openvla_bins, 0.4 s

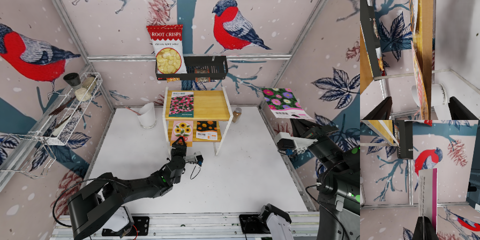R 374 -4 466, -27 -76 60, 0 -62 -78, 2. L 6 120 719, 17 -64 74, -2 75 66, 71. Camera 796, 0 -65 -76

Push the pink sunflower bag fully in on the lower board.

128 128 128 128 128 128 0 126 140 145 100 127 137 245
